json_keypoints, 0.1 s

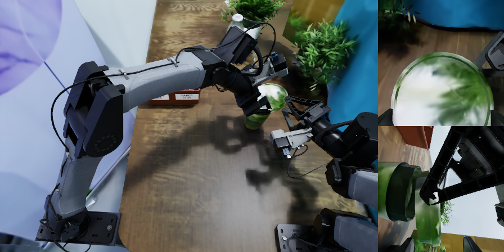R 304 -235 170, 81 57 -9, 0 16 99, 49. L 342 -176 156, 12 -75 -65, -98 -18 3, 90. Camera -70 -8 644, 53 6 -84, 6 -100 -3
{"right": {"points": [206.6, -303.9, 181.2, 304.3, -240.7, 135.8, 304.3, -229.5, 204.1]}, "left": {"points": [328.2, -86.5, 234.2, 288.0, -186.2, 157.4, 396.3, -166.6, 154.3]}}

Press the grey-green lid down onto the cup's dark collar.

{"right": {"points": [194.8, -313.1, 188.8, 291.7, -253.0, 133.9, 292.9, -236.9, 212.5]}, "left": {"points": [331.8, -69.9, 247.5, 299.5, -170.6, 169.3, 404.3, -147.6, 170.2]}}
